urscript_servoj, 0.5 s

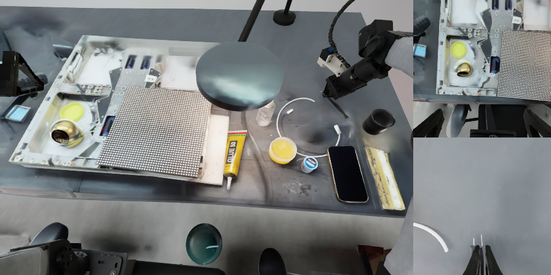R joints -4 139 116 -51 -11 -32, 535 -320 20, 28 16 -94, 49 -87 0, 9. L joints 14 77 98 -85 5 11, 271 362 303, 45 2 -89, 3 -100 -1, 93. Camera 49 9 566, 48 6 -87, 8 -100 -3
servoj([-0.0740, 2.4246, 2.0192, -0.8855, -0.1877, -0.5630]) # right
rq_move(232) # right
servoj([0.2427, 1.3432, 1.7134, -1.4785, 0.0917, 0.1920]) # left
rq_move(0) # left

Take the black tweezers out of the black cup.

servoj([-0.0740, 2.4247, 2.0164, -0.8873, -0.1877, -0.5643]) # right
rq_move(173) # right
